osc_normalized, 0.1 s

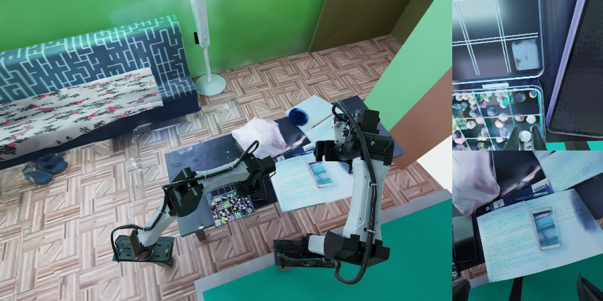R 277 -349 310, 47 1 -88, 2 -100 0, 92. L 232 -79 42, -1 3 -100, 27 -96 -3, 9. Camera -142 -20 993, 52 2 -85, 3 -100 -1

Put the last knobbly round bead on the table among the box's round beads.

[0.000, 0.000, 0.000, 0.000, 0.000, 0.000, -1.00, 0.000, 0.000, 0.000, 0.000, 0.000, 0.000, 0.93]
